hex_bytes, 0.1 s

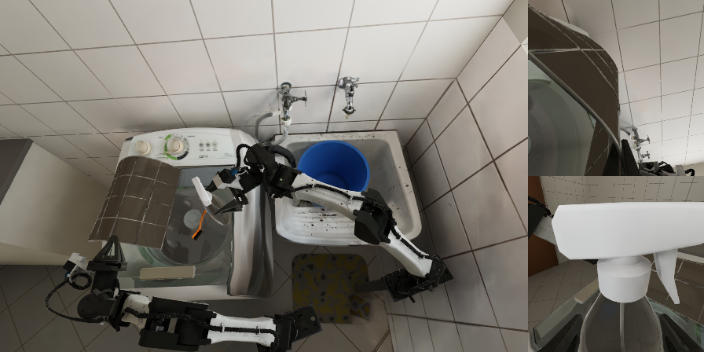R -212 654 254, -86 4 -51, -51 -8 86, 71. L -519 704 164, 0 -7 100, 18 -98 -7, 3. Camera 1217, -9 89 45, 100 10 0

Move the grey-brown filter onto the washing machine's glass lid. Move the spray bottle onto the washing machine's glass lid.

7ED7FC8028008077F0ABE7FC7EE7FB800800800FFF
